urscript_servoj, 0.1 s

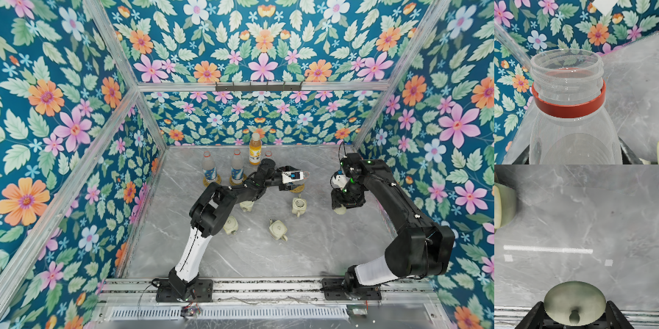R joints 2 87 78 -80 -1 0, 259 -293 165, 0 0 -100, 5 -100 0, 52. L joints -39 128 85 30 37 38, 404 -156 158, 21 -96 -20, -87 -9 -49, 59. Camera -107 71 888, 63 0 -78, -1 -100 -1
servoj([0.0340, 1.5167, 1.3532, -1.3896, -0.0129, 0.0025]) # right
rq_move(113) # right
servoj([-0.6790, 2.2353, 1.4800, 0.5277, 0.6486, 0.6554]) # left
rq_move(93) # left

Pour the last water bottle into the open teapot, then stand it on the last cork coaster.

rq_move(143) # right
servoj([-0.7123, 2.2078, 1.4922, 0.6938, 0.3573, 0.3078]) # left
rq_move(128) # left
